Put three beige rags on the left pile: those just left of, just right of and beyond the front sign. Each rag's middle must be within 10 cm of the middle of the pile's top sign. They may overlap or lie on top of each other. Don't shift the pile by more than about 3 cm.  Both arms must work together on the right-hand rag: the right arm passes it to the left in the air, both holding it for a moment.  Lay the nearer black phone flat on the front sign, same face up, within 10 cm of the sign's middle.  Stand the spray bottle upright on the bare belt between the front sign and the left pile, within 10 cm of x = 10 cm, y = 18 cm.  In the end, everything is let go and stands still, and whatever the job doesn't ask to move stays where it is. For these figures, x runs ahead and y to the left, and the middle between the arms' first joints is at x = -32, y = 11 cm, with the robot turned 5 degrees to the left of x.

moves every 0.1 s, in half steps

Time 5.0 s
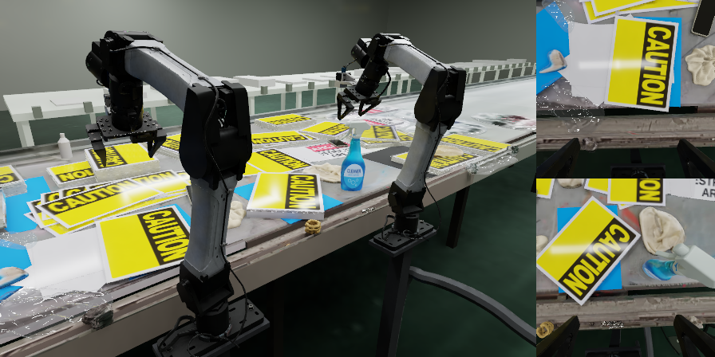C521 R571553543472587540581500558095 L429555435476590537582498557095

R472502509503498503500
R441506517506498507500
R418510524507496510500
R435510525506500507500
R437508532507504510500
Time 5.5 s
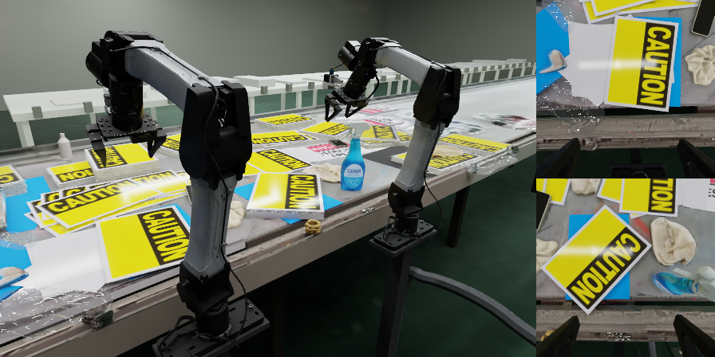C521 R561555545467586540578501562095 L429555435476590537582498557095

R433508535508504510500
R417512537510502511500
R437510531508502510500
R439512536508504510500
R437512541510504511500
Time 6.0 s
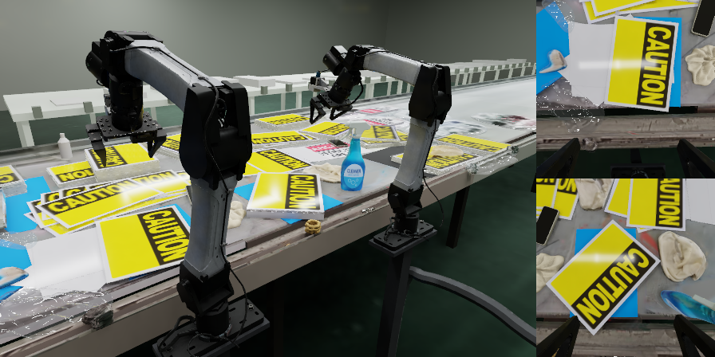C521 R548558550462582543578503563095 L429555435476590537582498557095

R422520545512500512500
R439518536508500510500
R444520540510502511500
R442518546511502514500
R428528551513500515500
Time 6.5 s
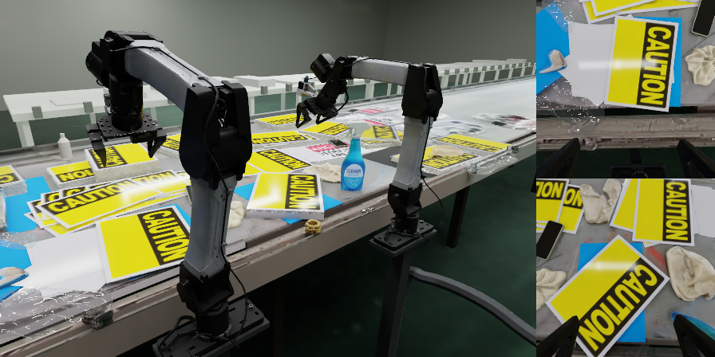C521 R537563556458578546577504564095 L429555435476590537582498557095

R441524541508498510500
R442526544510498511494
R439522547511498514494
R430530551513498515500
R440526540509498513500
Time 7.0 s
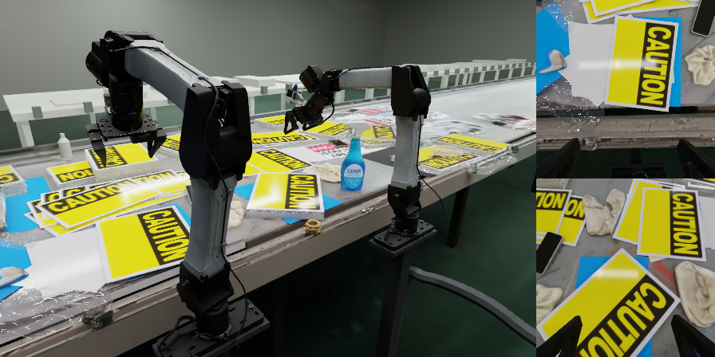C521 R527571564454574549576504565090 L429555435476590537582498557095

R440528540509498513500
R436524543511496514500
R427530552512496517500
R440528540509496513500
R438526540509496513495
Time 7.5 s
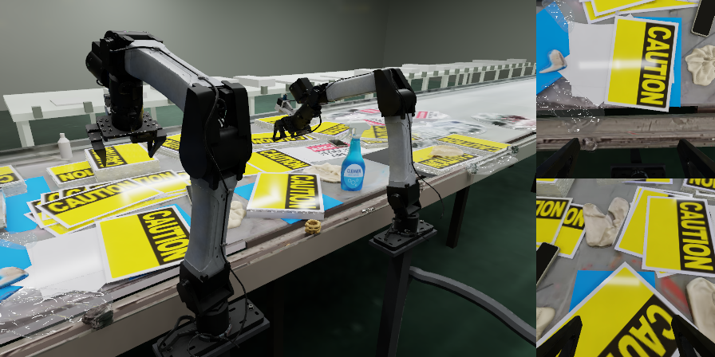C521 R516580573450570551575505566089 L429555435476590537582498557095

R433522540510494516494
R424528546512494517500
R436520539510494516500
R432510542512494517500
R426500545515494520500
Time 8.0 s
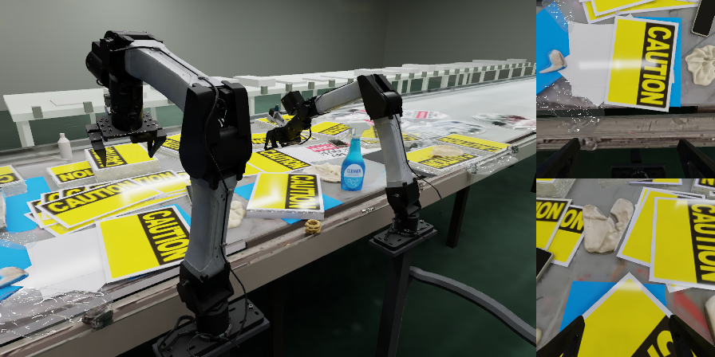C521 R509590579447567551573506568084 L429555435476590537582498557095

R416502554517494521500
R431502541514494517500
R431506541512494517495
R429504544514494517495
R418506555515494520500
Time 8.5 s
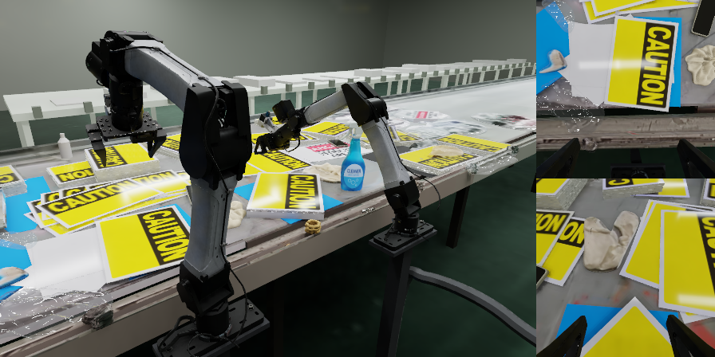C521 R497597588441560554571507570080 L429555435476590537582498557095

R433504540512494517500
R432510537512494517500
R429510540512494517500
R421510547516494518500
R434510538512494517500
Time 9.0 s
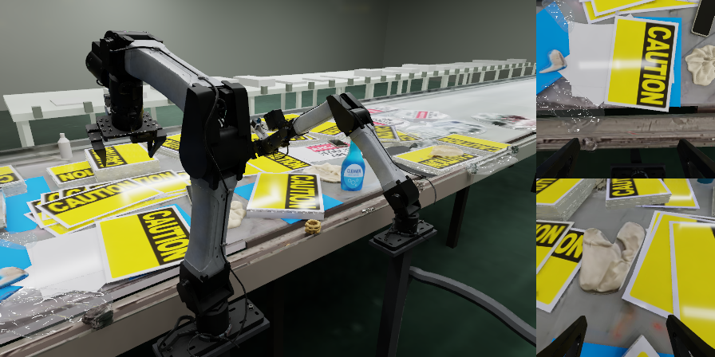C521 R487603596437554556570507571080 L429555435476590537582498557095

R443510529509494513495
R448500527509494513495
R448494527511494514500
R455496521509494513500
R460500515507494510500
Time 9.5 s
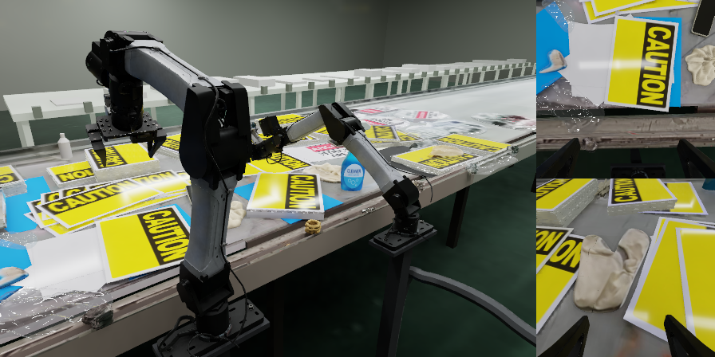C521 R479608602434549557568508573076 L429555435476590537582498557095

R464500512505496509500
R466496511506496507500
R467498509506496507500
R470500508506496507500
R472504509506496507500
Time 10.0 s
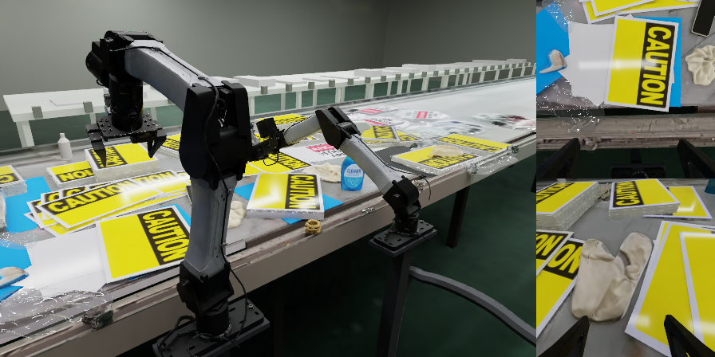C521 R476609604432547557567508573076 L429555435476590537582498557095

R475502506504496506500
R479496503504496506500
R482490501504496506500
R483488499504496506500
R482488501504496506500
R482488501504496506500
R482490501505496504500
R484490501505496504500
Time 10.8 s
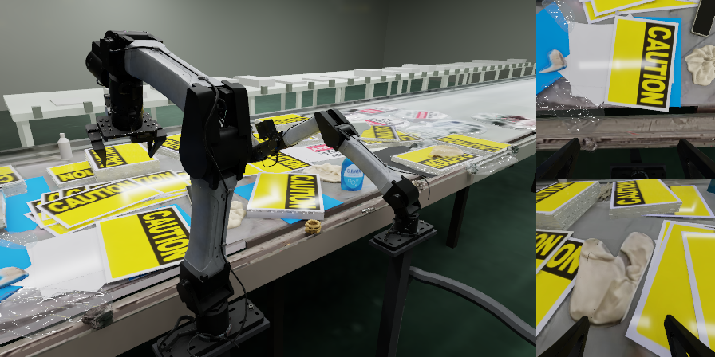C521 R475610604432546557567509574076 L429555435476590537582498557095

R485490500505498504500
R485492500504498506500
R485492500503498503500
R485492500503498503500
R485494500
R485494500
R485496500
R487496499
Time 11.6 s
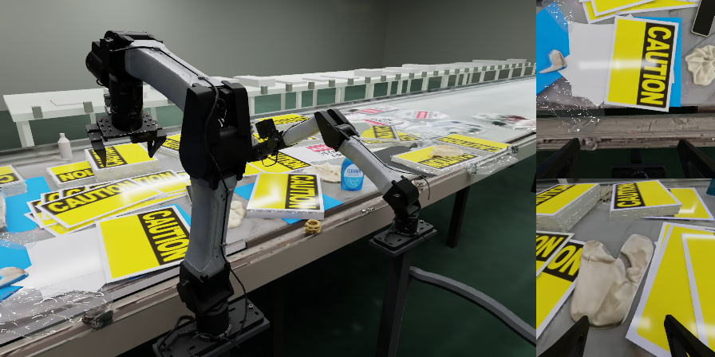C521 R475610605431545557567508574076 L429555435476590537582498557095

R487498499
R487498499
R487498499
R487498499
R487498499
R487498499
R489500499
R496498500
hold
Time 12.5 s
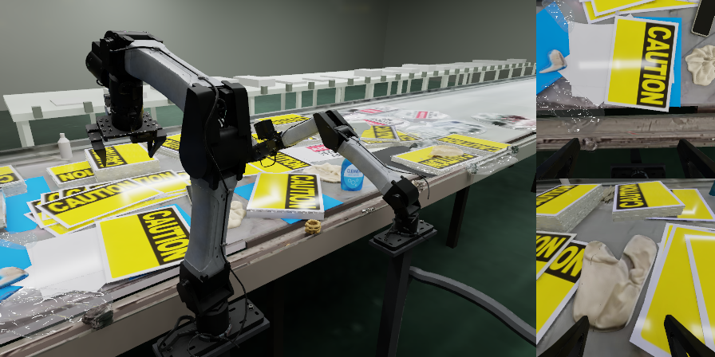C521 R473610604431545556566508575076 L429555435476590537582498557095

R501496503
R501496503
R501496503
R501496503
R501496503
R501496503
R501496503
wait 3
R485524509500498500489
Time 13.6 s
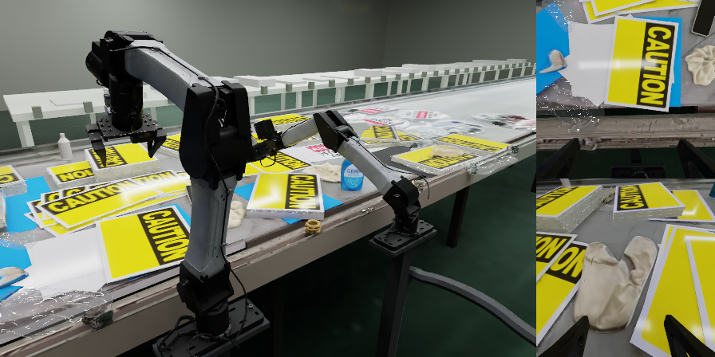C521 R472609604430544556566509575073 L429555435476590537582498557095

R471548515500496500489
R470556513500496500494
R475576506497496497500
R477578503495496496500
R474568504
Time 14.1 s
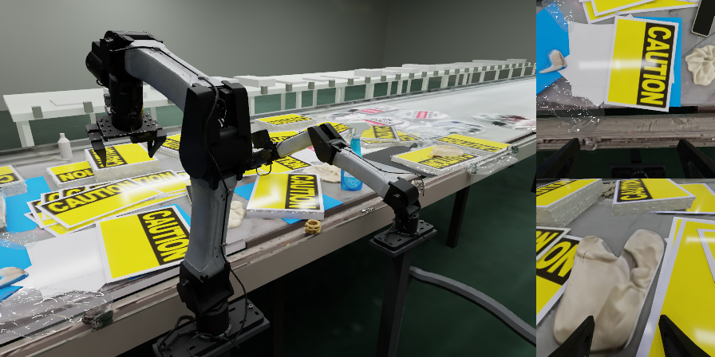C521 R468619608429543556565509576065 L429555435476590537582498557095

R478566501
R487550494
R491546491
R494548489497498497500
R495558487496498494500
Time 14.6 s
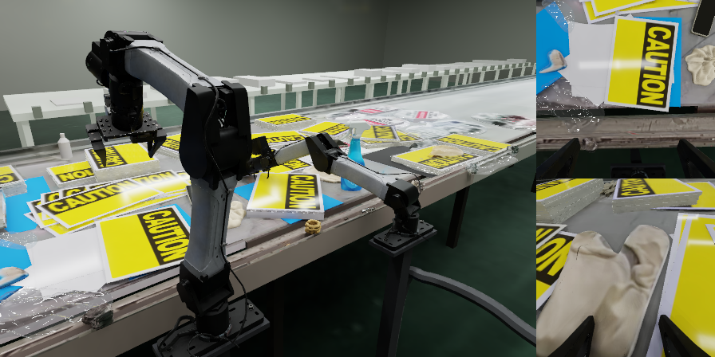C521 R465625610427540556564509576065 L429555435476590537582498557095

R497564488494498493500
R500564485493498490500
R503564484492498490500
R506546483491500487500
R506530483491500487500
R506532483491500487500
R506532483491500487500
R506532483491500487500
R506532483491500487500
R506532483491500487500
R506532483491498487500
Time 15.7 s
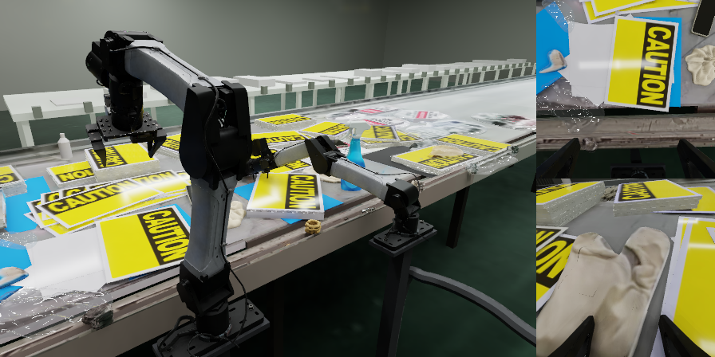C521 R464626610426537557564509577065 L429555435476590537582498557095

R506532483490498489500
R505530485492498490500
R505530485492498490500
R505528485492498490500
R505530485492498490500
R504528486492498490500
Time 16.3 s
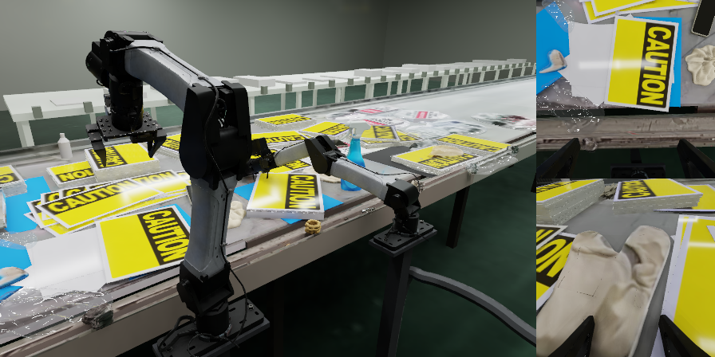C521 R464626610427539557564509576065 L429555435476590537582498557095

R504528486492498490500
R504528486493498492500
R504526486493498492500
R504526486493498492500
R504528486492498490500
R504528486492498490460
R506528487493498492460
R511526494493502490460
R513536495491500491474
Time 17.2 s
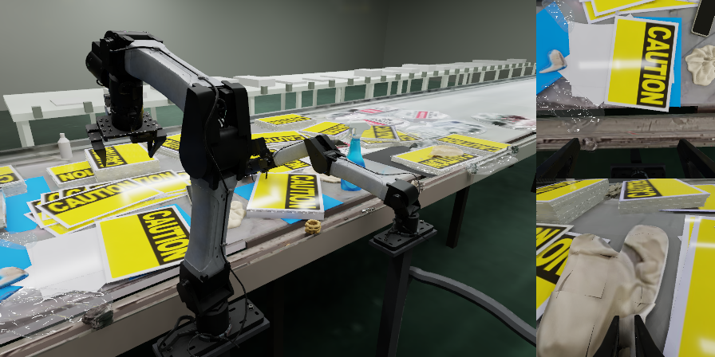C521 R463625608426539555562509578016 L429555435476590537582498557095

R516532499493502492485
R517530501493502492486
R517530501493502492486
R517530501493502492486
R517512501493502492490
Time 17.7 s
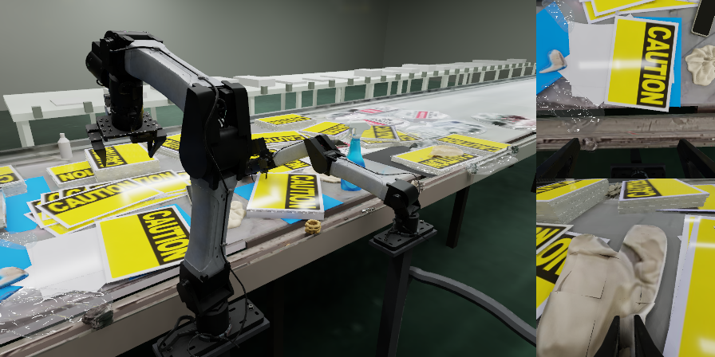C521 R463626608426539555563509578015 L429555435476590537582498557095

R517494501493502492490
R515496500493502492490
R514496502493502492490
R514498504496502494490
R512496503495502496490
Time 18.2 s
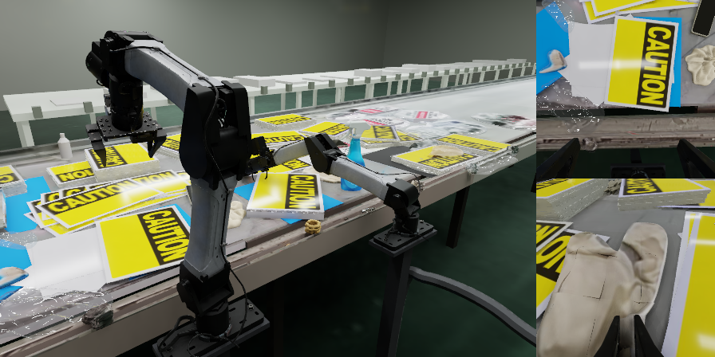C521 R463626608427541554563509577015 L429555435476590537582498557095

R512496503
R512496503
R511496505
R511496505
R511496505
R511496505
R511496505
R511496505
R511496505
R508448502503500499490
R503400497510498502490
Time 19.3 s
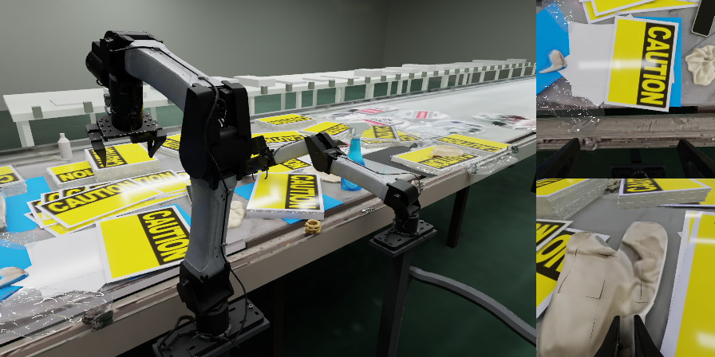C521 R464625607428544554563509577015 L429555435476590537582498557095

R499356493517498506490
R490314493525496514490
R484332497526498516490
R482322492526498521490
R486324487526498521490
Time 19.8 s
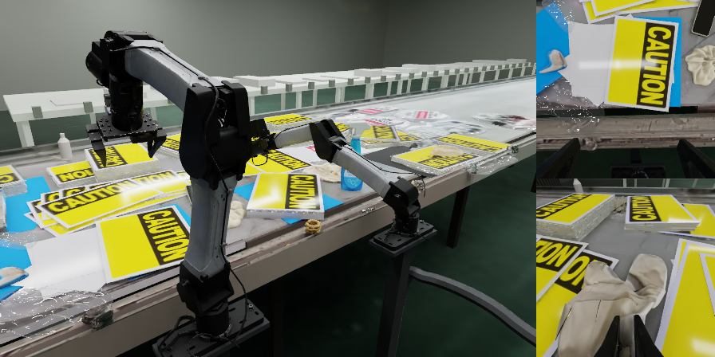C521 R463605604426540554561505579015 L429555435476590537582498557095

R490316478523498522490
R493340486521500521490
R495326482522500523490
R494320475522500523490
R498356481519502520490
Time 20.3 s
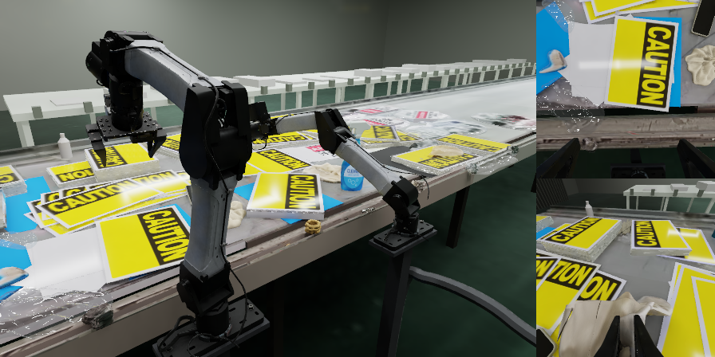C521 R461585599423532555559503581015 L429555435476590537582498557095

R495342473520500523490
R489344457520498524490
R483342441518496524490
R487362452517496521490
R481380445515494520490
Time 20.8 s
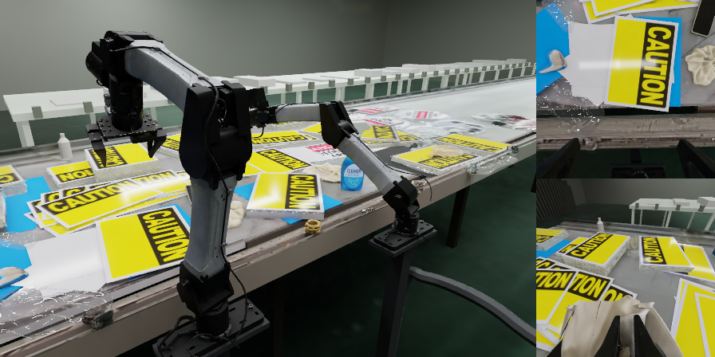C521 R458571591420526554556502583015 L429555435476590537582498557095

R478400442513494519490
R480414442511494518490
R474418433511492518490
R468416426512490521490
R467410423514490522490
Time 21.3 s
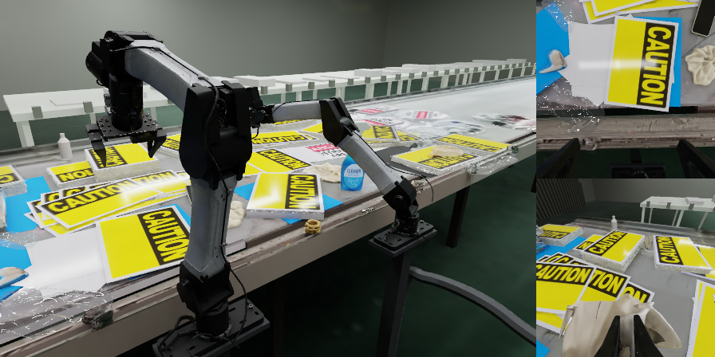C521 R451569576416528547550502587015 L429555435476590537582498557095

R477408445513492524490
R477406445512494526490
R477408445512494526490
R473410435512492526490
R475410444512492526490
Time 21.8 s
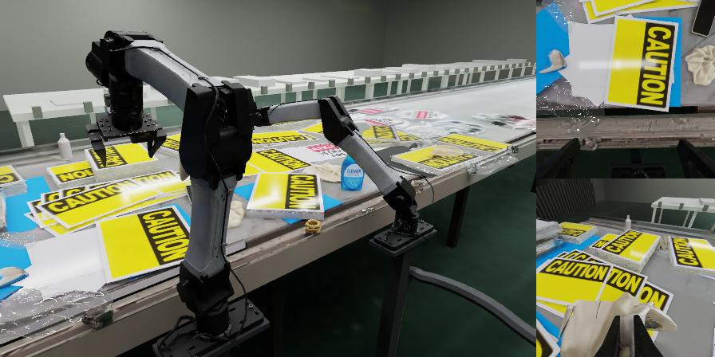C521 R445570562413528541543501590015 L429555435476590537582498557095

R473410439511492525490
R473410439511492525490
R470410431511490525490
R477410445510492527490
R474412442508492526490
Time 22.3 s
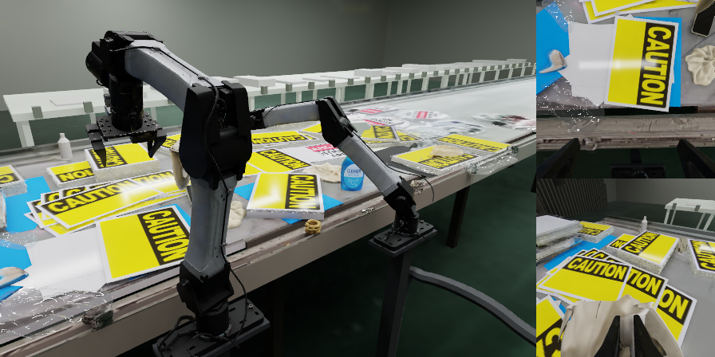C521 R438569548410527534535501594015 L429555435476590537582498557095

R472414441508492526490
R468416435508492526490
R471414447508494526490
R469418444506492525490
R466424445506492525490
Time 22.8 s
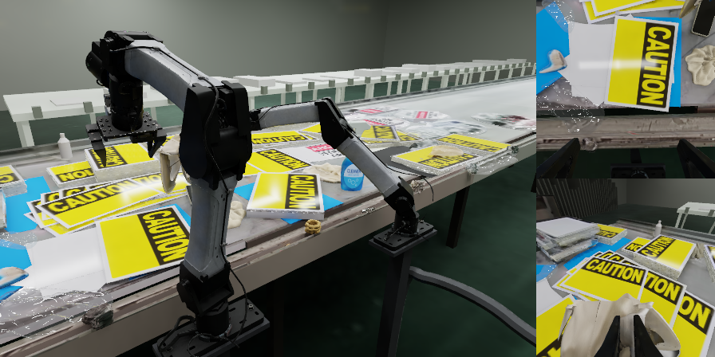C521 R433566534407525527528501596015 L429555435476590537582498557095

R462440439505492522490
R467458452502494519490
R464480448502494514490
R462498449501494512490
R458506443499492511490
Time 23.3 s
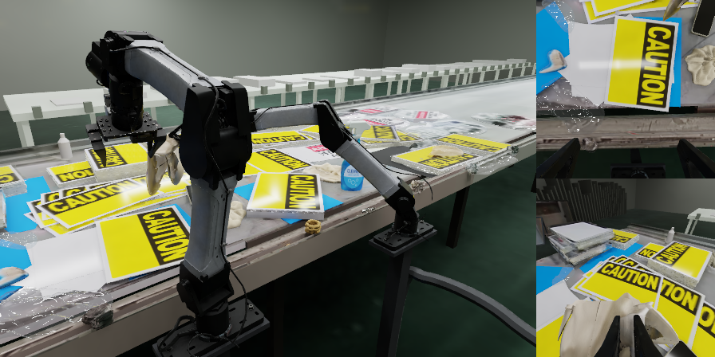C521 R427565522405523521521501598015 L429555435476590537582498557095

R466496458501494512490
R469500457499494511490
R469502457501494512490
R464508450500492513490
R467502461500494513490
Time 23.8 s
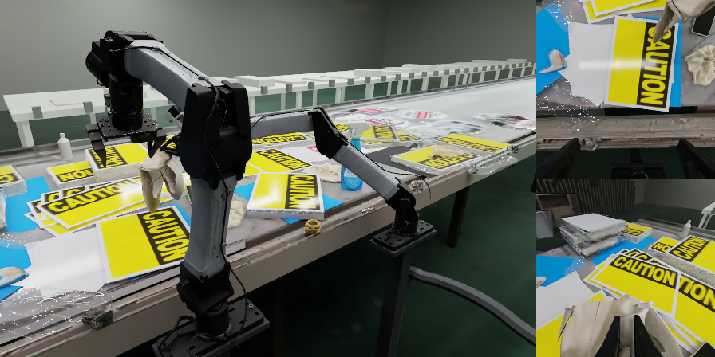C521 R423572512405526515516501599015 L429555435476590537582498557095

R470506455500494513490
R471504454500494513490
R470508446500492515490
R471502458500494515490
R473512453499494513490
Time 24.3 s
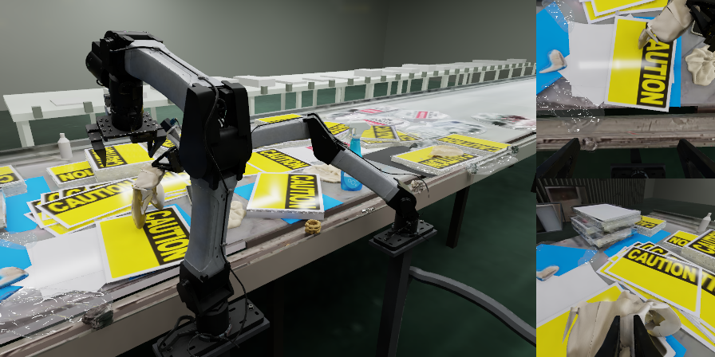C521 R420581500405529509509501600015 L429555435476590537582498557095

R474518451499494511490
R474522442499492511490
R477512454499494513490
R480520449498494510490
R482524448498492508490
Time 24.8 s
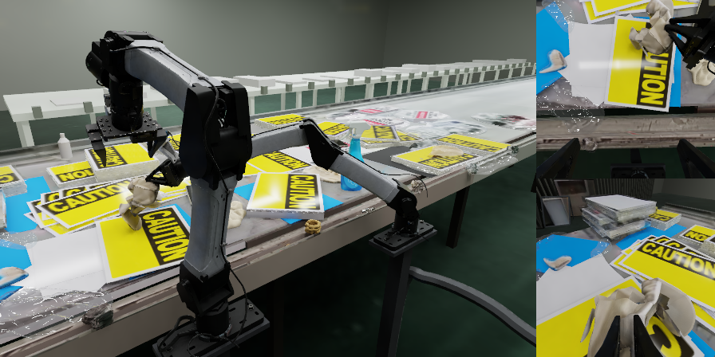C521 R418588488405532503503501600014 L429555435476590537582498557095

R484536440498492508490
R483532455498494508490
R485542451497494505490
R486542454498494504490
R487538457498494504490
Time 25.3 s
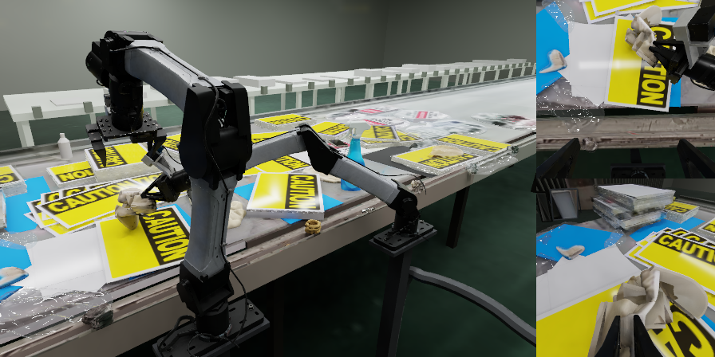C521 R417596478407536497498501600014 L429555435476590537582498557095

R486528463497496505490
R486524467497496505490
R488520474497498505490
R487514481497498507490
R487508485497500507490
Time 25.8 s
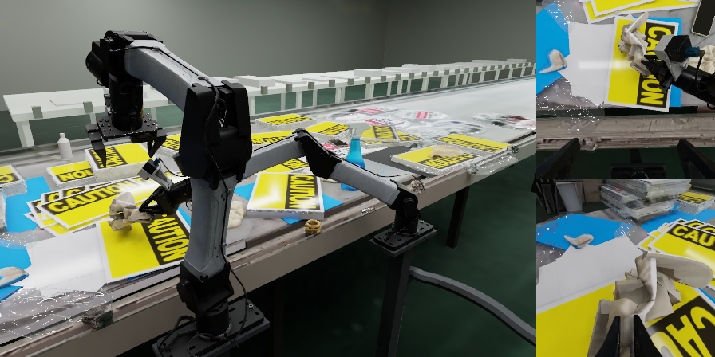C521 R418603470408540494493501600014 L429555435476590537582498557095

R485506489497500507490
R485504489497500507490
R485504489497500507490
R488502488497500507490
R488502488497500507490
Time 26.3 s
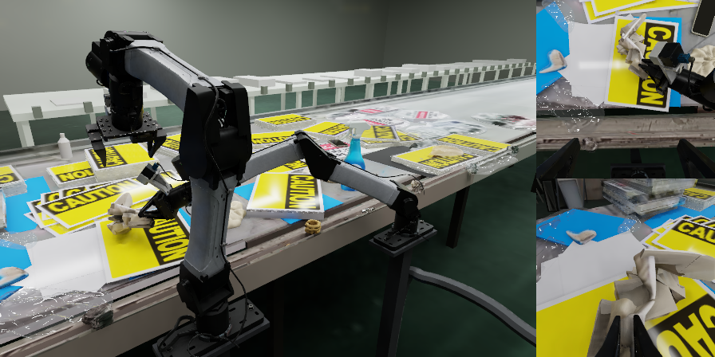C521 R418606468409541493492501600014 L429555435476590537582498557095

R486500491496500509540
R487500494496500509540
R486498498498500510540
R487494500498502510528
R487494500498502510523
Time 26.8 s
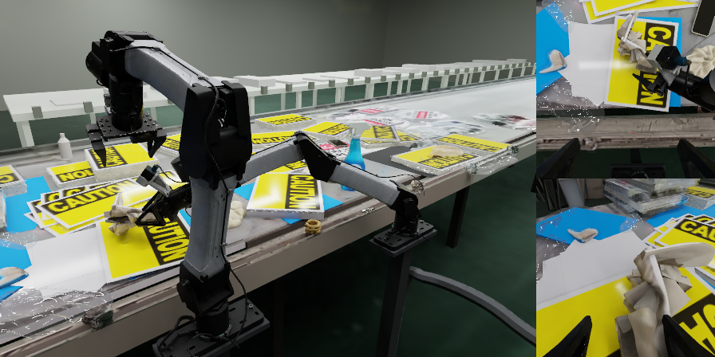C521 R418606467409541492492501600075 L429555435476590537582498557095

R487492500498502510510
R487494500498502510500
R487494500498502510500
R486492502498502510500
R486492502498502510500
R486492502498502510500
R486492502498502510500
R486492502497502512500
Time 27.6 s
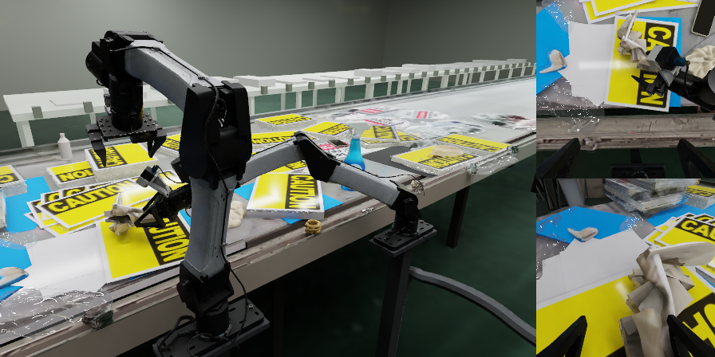C521 R418607467410542492491501600080 L429555435476590537582498557095

R486490502497502512500
R486484502497502512500
R486484502497502512500
R486484502497502512500
R486482502497502512500
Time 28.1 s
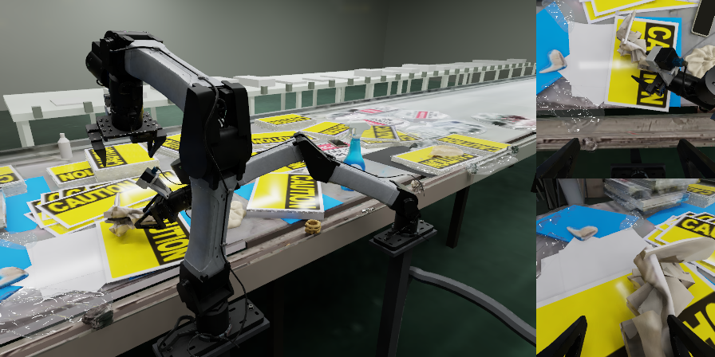C521 R418608467410542492491501600080 L429555435476590537582498557095

R486482502497502512500
R487480500497502512500
R486480502497502512500
R486480502497502512500
R506456501497502512500
R526434501498502510500
R544410500498504510500
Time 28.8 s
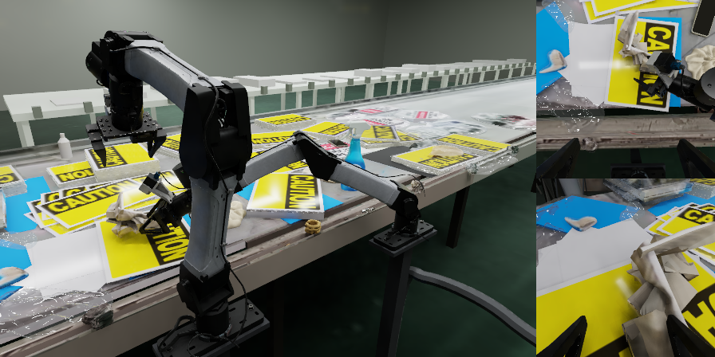C521 R422613467412547492492501600080 L429555435476590537582498557095

R530380501497504516500
R527344508495506524507
R535346516495510524507
R548368524497512516500
R551382537496516514500
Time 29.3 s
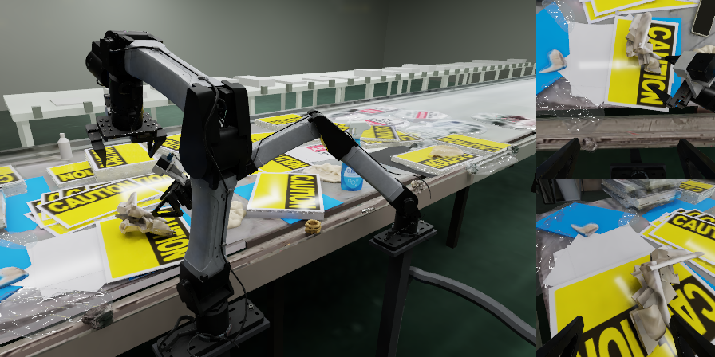C521 R431598468412546495495500600086 L429555435476590537582498557095

R553394548495520511500
R555408556497522507500
R555422567496524505500
R555430581497528503500
R557438590497530501500
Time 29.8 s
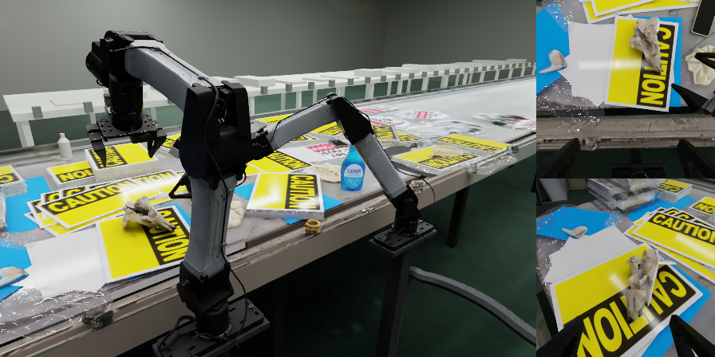C521 R441590475413549503504501600086 L429555435476590537582498557095

R543446573497526503500
R545448569497526503500
R548452573497526503500
R557454581497530501500
R546450572497526505500
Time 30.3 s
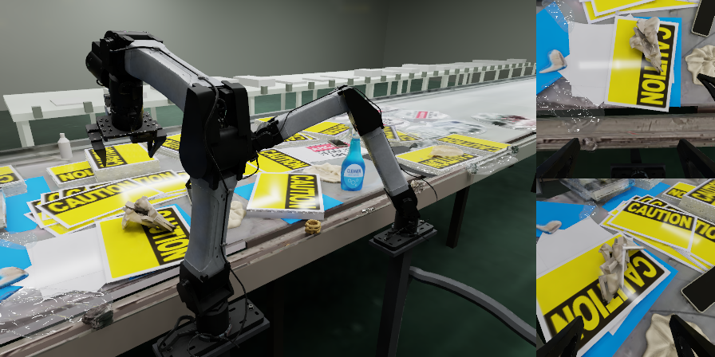C521 R452587489418555516520500598086 L429555435476590537582498557095

R544448576497528507500
R549452575497528507500
R557458581496532505500
R546458572497528505500
R545456574498528508500
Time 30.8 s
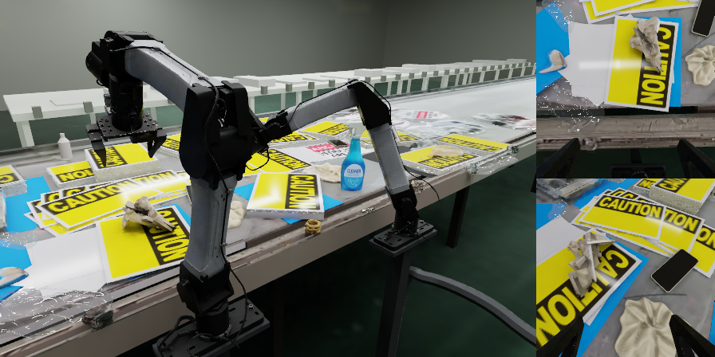C521 R461585501423558528534500594086 L429555435476590537582498557095

R547460575498530508500
R556466583497532507500
R546462572498528510500
R547462575498530510500
R547464575498530510500
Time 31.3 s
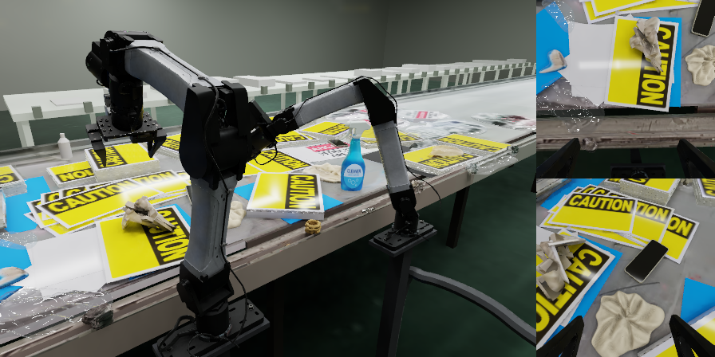C521 R469585513429560538547501588086 L429555435476590537582498557095

R554468584498534510500
R544468571498528510500
R547468575498530510500
R549466575499532511500
R557468581498534510500
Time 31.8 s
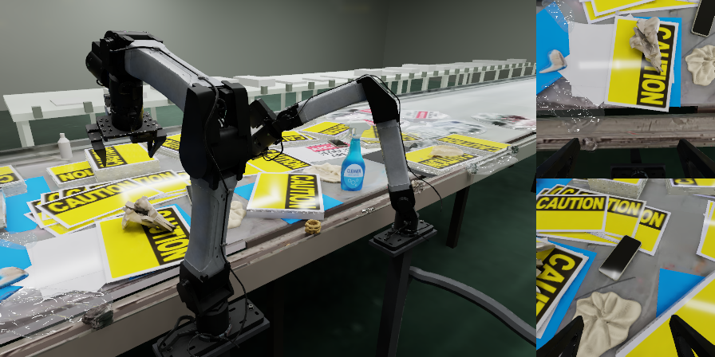C521 R479586526438562548562502578086 L429555435476590537582498557095

R548468568499530511500
R549468571499530511500
R552470573499530511500
R557470581500534509500
R550470569500528509500
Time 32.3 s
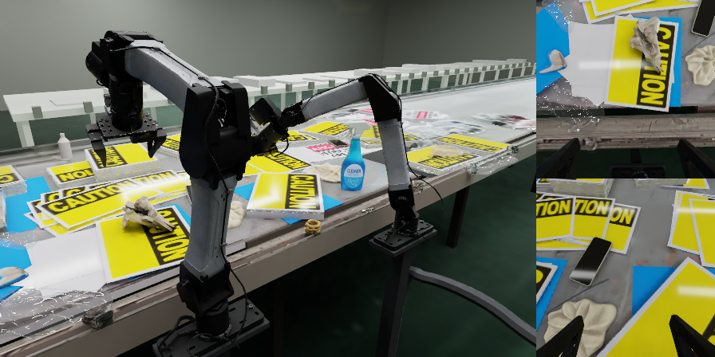C521 R487587538446563555573503568086 L429555435476590537582498557095

R549468571502530510500 L512514521500504500500
R551466572502530510500 L524526544498510499500
R555466581502534510500 L533538562498514499500
R546464567502528510500 L522530552499508502500
R546462572502530510500 L516530551499504502500
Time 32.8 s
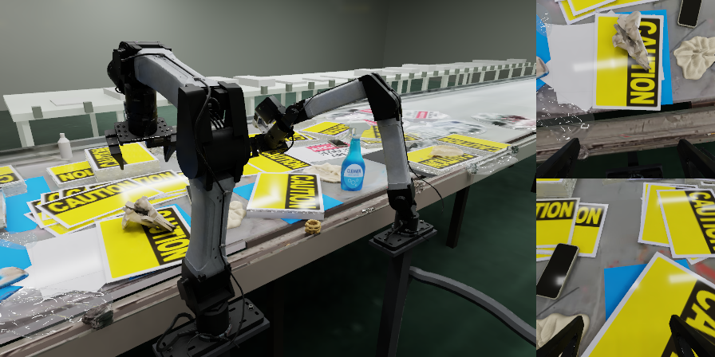C521 R498588552459566563585503553086 L435560443481590538587498549095

R543460575503530512500 L515534558499504502500
R547460585503534512500 L522542567499508502500
R539466573504530511500 L514538555
R541476574503530508500 L513534557499504502500
R543486575502530505500 L516532560499504502500
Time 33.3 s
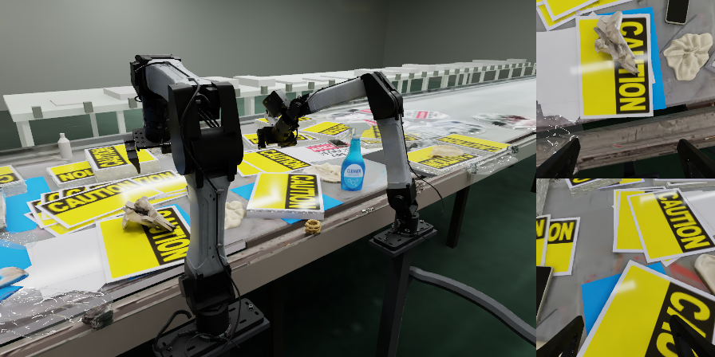C521 R506585563467566568592505540086 L440566452484591538590498543095

R547490584501534503500 L525542571499508502500
R540488571501528503500 L519538555
R544486576503530503500 L516538556499504502500
R547486575503530503500 L516536560498506504500
R552488583501534503500 L525542571499510502500
